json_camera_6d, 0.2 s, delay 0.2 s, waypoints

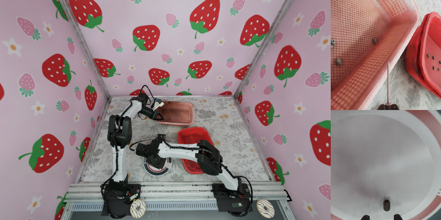R -53 336 818, -2 63 78, 92 31 -22, 22. L -23 61 932, 81 42 42, 41 12 -90, 4. Camera 878, 0 -63 -77
{"right": {"position": [-0.053, 0.336, 0.818], "rotation": [0.383, -0.714, 0.587, 0.924, 0.311, -0.224], "gripper": 0.022}, "left": {"position": [-0.023, 0.061, 0.932], "rotation": [0.428, -0.900, 0.078, 0.410, 0.116, -0.904], "gripper": 0.004}}

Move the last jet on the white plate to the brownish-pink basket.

{"right": {"position": [-0.052, 0.341, 0.825], "rotation": [0.374, -0.717, 0.588, 0.927, 0.308, -0.214], "gripper": 0.022}, "left": {"position": [-0.023, 0.061, 0.932], "rotation": [0.433, -0.899, 0.067, 0.403, 0.126, -0.906], "gripper": 0.000}}
